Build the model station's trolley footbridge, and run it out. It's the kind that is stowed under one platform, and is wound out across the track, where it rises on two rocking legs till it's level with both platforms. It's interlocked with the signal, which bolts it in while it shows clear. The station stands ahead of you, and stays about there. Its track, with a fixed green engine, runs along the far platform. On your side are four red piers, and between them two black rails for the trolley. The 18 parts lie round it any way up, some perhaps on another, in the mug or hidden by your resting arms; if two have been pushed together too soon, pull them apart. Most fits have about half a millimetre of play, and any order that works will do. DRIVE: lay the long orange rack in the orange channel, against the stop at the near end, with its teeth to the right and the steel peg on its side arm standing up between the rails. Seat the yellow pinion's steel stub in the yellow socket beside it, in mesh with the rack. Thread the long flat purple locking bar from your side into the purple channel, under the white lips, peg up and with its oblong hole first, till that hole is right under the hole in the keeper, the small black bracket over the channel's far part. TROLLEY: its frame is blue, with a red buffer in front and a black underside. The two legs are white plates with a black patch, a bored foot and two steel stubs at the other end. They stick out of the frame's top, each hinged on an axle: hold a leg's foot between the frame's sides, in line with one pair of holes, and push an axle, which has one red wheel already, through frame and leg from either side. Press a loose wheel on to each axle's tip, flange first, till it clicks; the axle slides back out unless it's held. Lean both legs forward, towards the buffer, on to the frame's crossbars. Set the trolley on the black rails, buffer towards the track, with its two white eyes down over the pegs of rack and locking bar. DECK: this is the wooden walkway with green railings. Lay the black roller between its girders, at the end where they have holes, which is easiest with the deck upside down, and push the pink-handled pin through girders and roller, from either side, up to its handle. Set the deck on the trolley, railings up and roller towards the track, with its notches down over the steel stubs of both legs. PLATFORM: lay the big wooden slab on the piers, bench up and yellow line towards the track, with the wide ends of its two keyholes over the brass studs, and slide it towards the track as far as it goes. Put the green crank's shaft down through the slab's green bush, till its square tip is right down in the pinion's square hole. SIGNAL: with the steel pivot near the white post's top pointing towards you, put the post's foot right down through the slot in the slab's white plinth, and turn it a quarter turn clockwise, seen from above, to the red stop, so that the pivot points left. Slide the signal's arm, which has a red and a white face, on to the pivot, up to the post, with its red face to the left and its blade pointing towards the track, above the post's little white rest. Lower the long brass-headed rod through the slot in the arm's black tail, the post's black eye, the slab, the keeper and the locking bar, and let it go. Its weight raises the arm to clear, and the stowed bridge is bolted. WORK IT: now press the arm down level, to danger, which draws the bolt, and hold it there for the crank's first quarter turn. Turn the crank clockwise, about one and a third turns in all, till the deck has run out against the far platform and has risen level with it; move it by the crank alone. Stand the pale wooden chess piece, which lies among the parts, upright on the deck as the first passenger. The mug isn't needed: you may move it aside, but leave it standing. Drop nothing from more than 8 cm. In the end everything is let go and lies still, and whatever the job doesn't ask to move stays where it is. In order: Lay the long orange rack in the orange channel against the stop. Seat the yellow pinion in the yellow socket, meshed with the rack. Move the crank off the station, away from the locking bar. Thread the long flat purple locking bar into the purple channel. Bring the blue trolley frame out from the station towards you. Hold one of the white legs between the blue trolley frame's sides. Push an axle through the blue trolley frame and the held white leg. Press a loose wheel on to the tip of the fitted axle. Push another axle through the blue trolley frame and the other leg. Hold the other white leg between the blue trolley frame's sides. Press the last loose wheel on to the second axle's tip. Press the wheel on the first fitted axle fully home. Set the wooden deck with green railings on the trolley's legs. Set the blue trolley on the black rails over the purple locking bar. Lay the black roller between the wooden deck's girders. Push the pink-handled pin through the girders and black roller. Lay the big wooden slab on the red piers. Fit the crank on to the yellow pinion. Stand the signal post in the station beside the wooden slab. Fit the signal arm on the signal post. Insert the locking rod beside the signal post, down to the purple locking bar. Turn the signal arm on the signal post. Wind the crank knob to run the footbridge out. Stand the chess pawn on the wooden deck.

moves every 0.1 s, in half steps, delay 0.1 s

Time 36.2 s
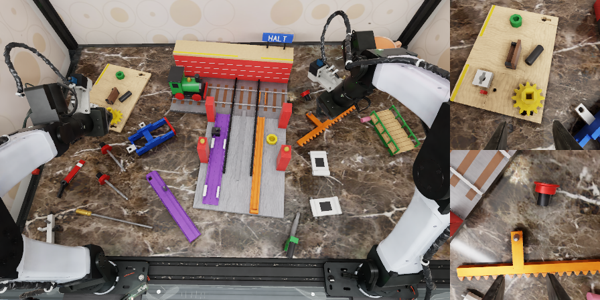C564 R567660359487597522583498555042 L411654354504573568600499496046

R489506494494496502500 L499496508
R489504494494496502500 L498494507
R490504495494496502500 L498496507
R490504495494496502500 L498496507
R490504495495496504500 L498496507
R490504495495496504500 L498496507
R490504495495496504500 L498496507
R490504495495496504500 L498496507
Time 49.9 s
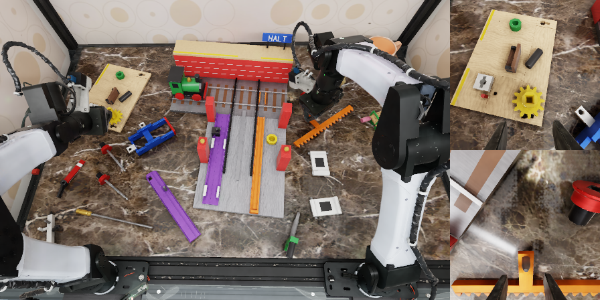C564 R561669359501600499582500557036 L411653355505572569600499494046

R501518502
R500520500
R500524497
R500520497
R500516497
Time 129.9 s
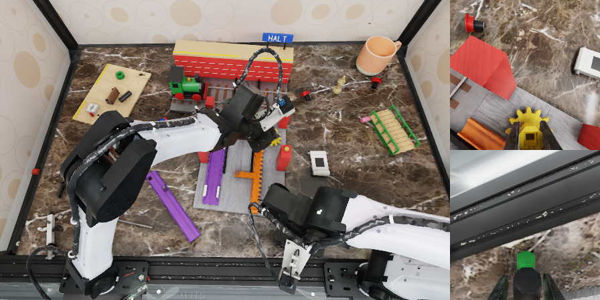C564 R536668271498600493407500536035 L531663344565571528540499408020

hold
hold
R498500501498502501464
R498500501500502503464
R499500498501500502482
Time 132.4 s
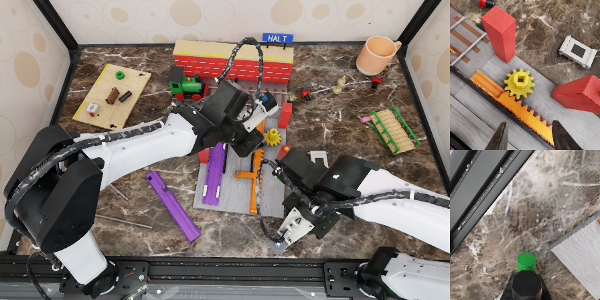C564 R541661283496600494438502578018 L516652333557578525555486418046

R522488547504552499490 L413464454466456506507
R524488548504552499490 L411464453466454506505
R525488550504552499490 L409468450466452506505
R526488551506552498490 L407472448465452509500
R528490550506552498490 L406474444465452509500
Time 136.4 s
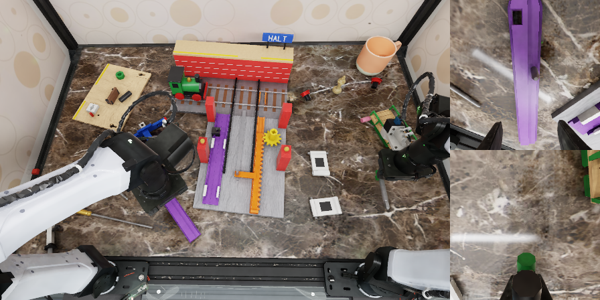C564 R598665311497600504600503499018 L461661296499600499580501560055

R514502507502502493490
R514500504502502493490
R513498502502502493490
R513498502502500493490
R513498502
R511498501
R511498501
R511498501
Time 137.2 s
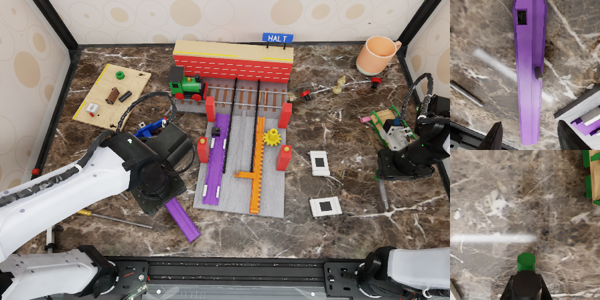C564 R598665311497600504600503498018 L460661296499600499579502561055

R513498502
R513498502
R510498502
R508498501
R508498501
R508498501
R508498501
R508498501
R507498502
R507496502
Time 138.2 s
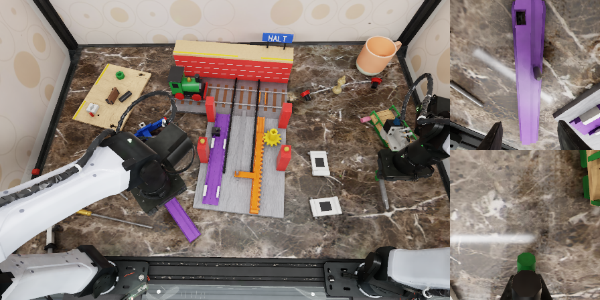C564 R598665312498600504600502498018 L461660296499600499579502561055

R506496500
R506496500
R506496500
R506496500
R506496500
R504496502
R504496502
R503498503
R503496503
R501502504503498503490
R501508507502498506490
R501514507502496506490
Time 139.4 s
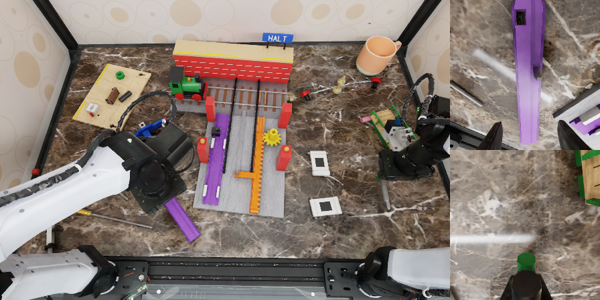C564 R600665311499600505600501497018 L461660296499600499579502561055

R495520507501496504490
R493524504501496504490
R493524504501496504490
R494518505501496504490
R494512508
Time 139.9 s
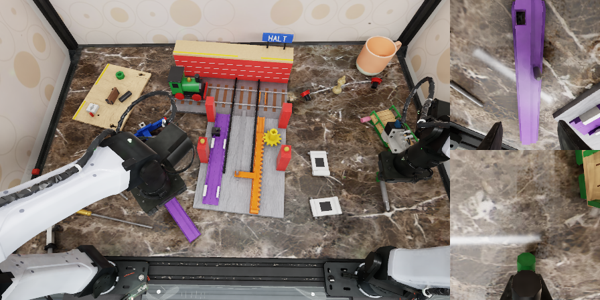C564 R600668311499600505600501498018 L461660296499600499579502561055

R494508505
R493506504
R493506504
R491506502
R491506502
R491506502
R491506502
R491506502
R494506502
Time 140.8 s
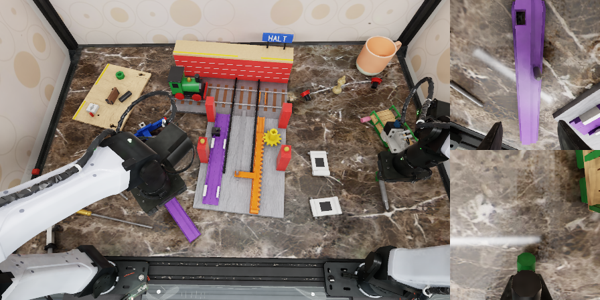C564 R600669312499600506600502498018 L461660296499600499579502561055

R496504501
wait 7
L500506500
L502512499
L502524499503502500500
L502538496
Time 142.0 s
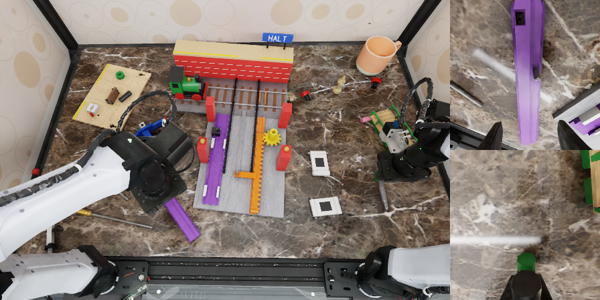C564 R600669312498600506600502499018 L461661297499600500579501561055

L500548494504502502500
L502548496
L504538499
L507532499
L507528499
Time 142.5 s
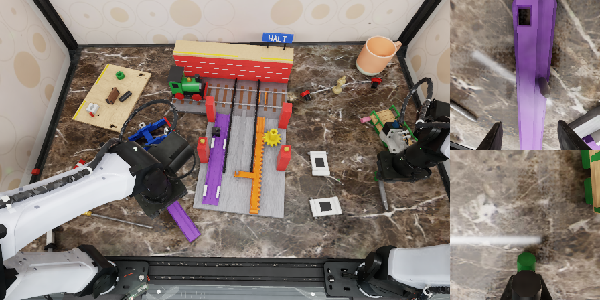C564 R600669312498600506600502499018 L460668296498600501579501562055

L505528496
L502528496
L502524496
L502522496
L500522494
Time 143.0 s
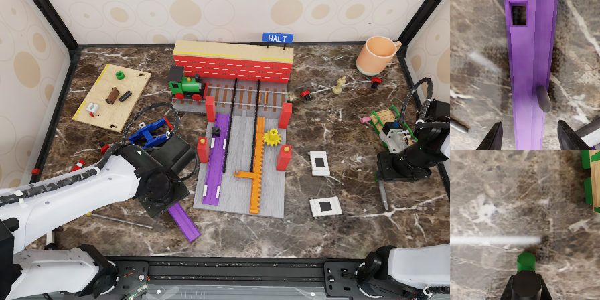C564 R600669312498600506600502499018 L461671297499600501579500562055

L499520493
L498516491
L499512493
L499510493
L498510491
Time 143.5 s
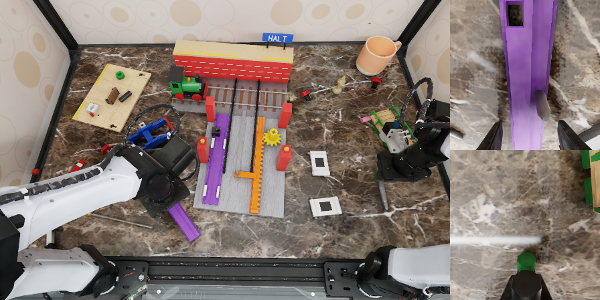C564 R600669312498600506600502499018 L461672297499600502579499562055

L498510491
L498510491
L498510491
L498510491
L499510490
L498508491
L499506493
L499504496
L499504496
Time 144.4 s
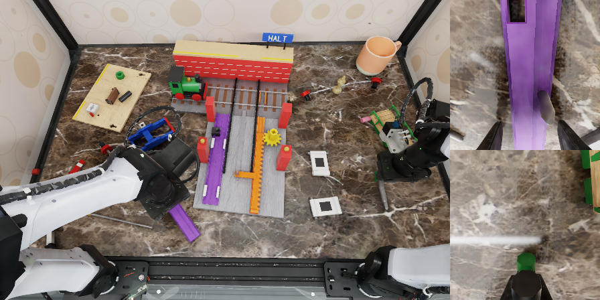C564 R600669312498600506600502499018 L461673296499600502579500561055

L499504496
L499502496
L499502496
L500502497
L500502497
L499502496
L500502497
L500502497
L499502496
L500502497
L500502497
L500502497500500500460
L500502497500500500460
L500502497500502500462
L499502496500502500467
L499502496500502500467
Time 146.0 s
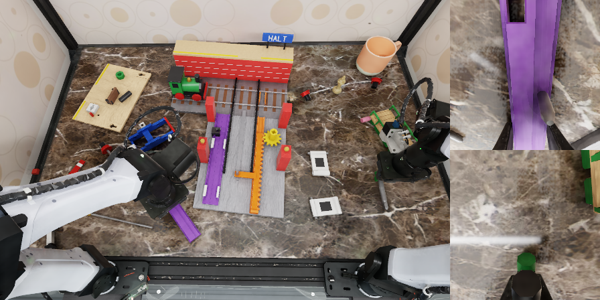C564 R600669312498600506600502499018 L461673296499600502579500561034

L499502496500502500467
L499502496
L499502496
L499502496
L499502496
L499502496
L499502496
L499502496
L499502496
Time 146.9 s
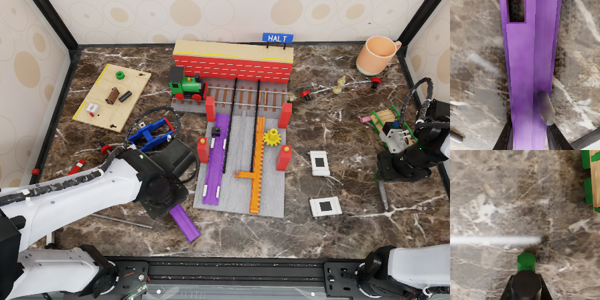C564 R600669312498600506600502499018 L461673296499600502579499561034

R498502501500500503522 L499494496
R498502501498500501522 L500484497
R498502501498500501519 L502466496
R503496500 L502446496498502501490
R506484500 L519438491500512500490
R507476499 L532442485500522497490
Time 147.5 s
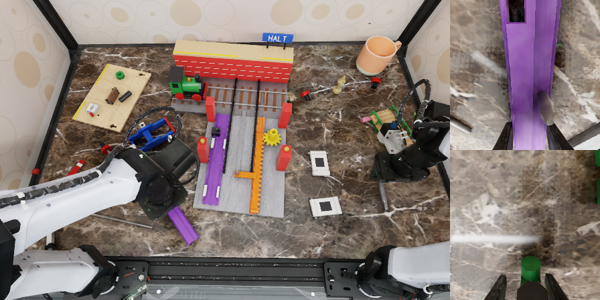C564 R599670312495600504600505499039 L461669295498600501580501559034

R507456499 L543458468499534498490
R508436501503500495500 L547470457496542501490
R501412510502500496506 L552472453496546498490
R490402516497500497506 L554472453497546497490
R470410523489502499509 L547476454495544497490
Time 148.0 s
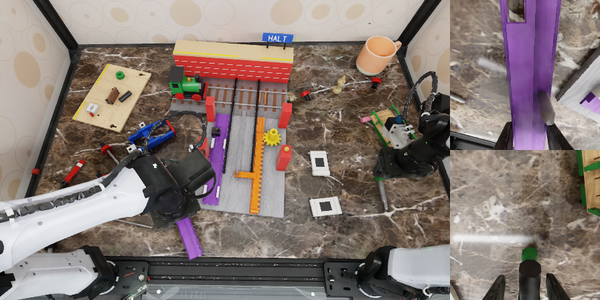C564 R599661315495600506600505500044 L470665286498600501594502535034

R450426525481504503506 L544476454495540497490
R449450515476506503500 L535480461493532498490
R444472512472510501507 L533482461493532498490
R437480513470510499507 L531482460493532498490
R436482518472510498500 L531482457493532498490
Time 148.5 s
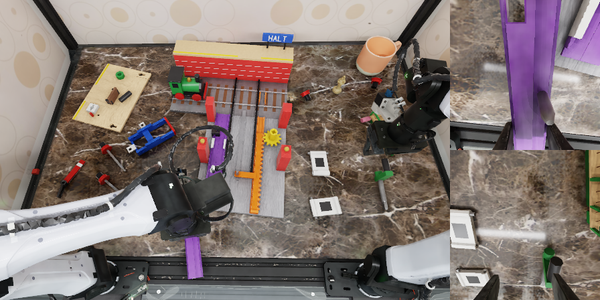C564 R588653324493600496600507503056 L476663278498600500599502511034

R434488518473512494506 L530482458495530497490
R432494514474512491506 L528486459493528498490
R434498510475512490500 L525488462494526500490
R443506504478512490500 L522494473496520498490
R456510498481512490500 L518498484496512498490
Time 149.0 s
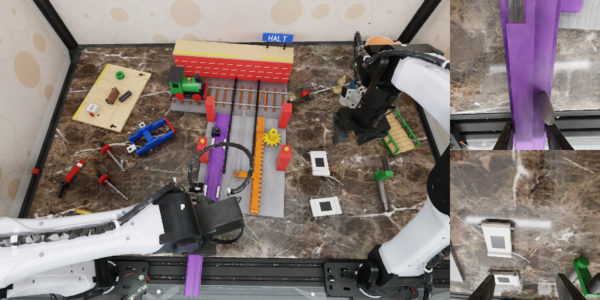C564 R572655330494598482600507502061 L480663270497600499600503492034

R469510495485510489500 L515500493495506497490
R475508495488508489500 L513502494495504497490
R482502497491508489500 L515504493496504495490
R490496498494506490500 L512502492496504495490
R493496498495506491500 L510504494
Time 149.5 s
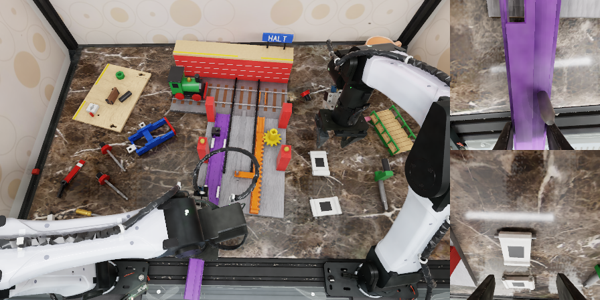C564 R565659331495597475600504499061 L481664269498600499599502489034

R496496495495506491500 L510502496
R495498497495504491500 L510504496
R495498497495504491500 L507504496
R493498498495502491500 L507504496
R496496498496504493500 L507502496
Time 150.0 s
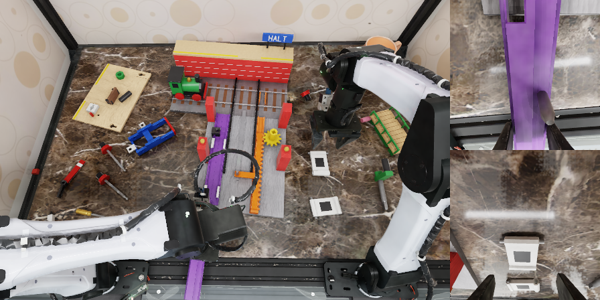C564 R563662331496596473600503498061 L481665269498600499599502489034

R500494497496504493500 L510500496
R503490497498504491500 L509500498
R506488498499502493500 L507498496
R506486498499502493500 L507498496
R506486498499502493500 L507498496
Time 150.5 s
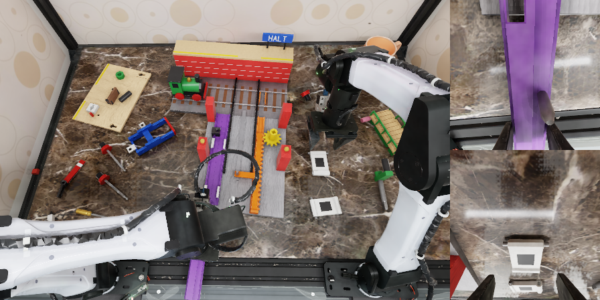C564 R562662331497596472600503498061 L481665269498600499599502489034

R506486498499502493500 L507498496
R506486498499502493500 L507498496
R506486498499502493500 L507498496
R506486498499502493500 L507498496
R507488496499502493500 L507498496
R506492495498500494500 L507496496
R507494496 L507496499
R506496498 L507496499
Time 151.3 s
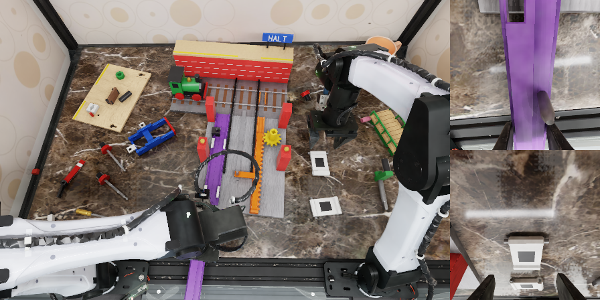C564 R562661331497596471600502496061 L481666268498600498599502488034

R506498498 L507496499
R506498498 L507496499
R506498498 L507496499
R506498498 L507496499
R506498498 L506494500
R506498498 L507494502
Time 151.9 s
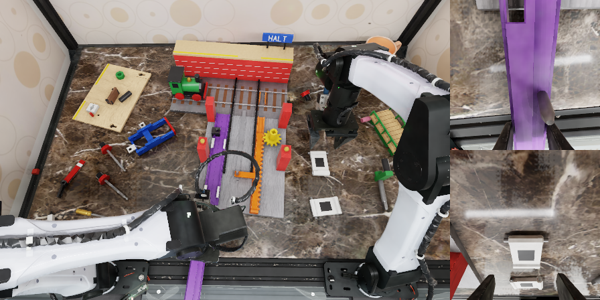C564 R562661331498596471600502497061 L481666268498600497599502488034

R504498499 L507494502
L505494503
L505494503
L505494503
L505494503
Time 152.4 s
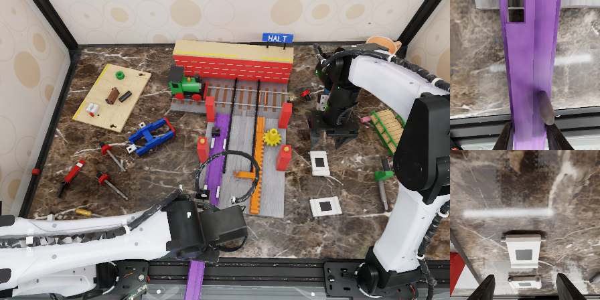C564 R563661330499596471600500497061 L481666268498600497599502488034

L505494503
L505494503
L504496502
hold
hold
hold
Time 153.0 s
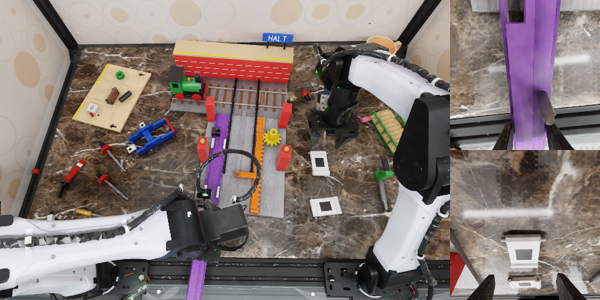C564 R563661330499596471600500497061 L482665268499600497599500488034

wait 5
L500506500500500500507
L501512502500500497500
L501514502
L503518503500500494500
L500522503500498494500
L498522504
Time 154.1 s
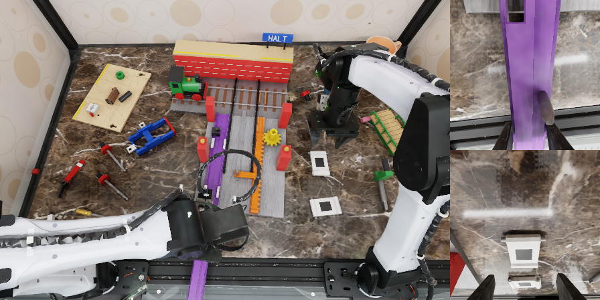C564 R563661330499596471600500497061 L483666268501600497599499487034

L501520507
L501520510
L499520508
L497516505
L497512503
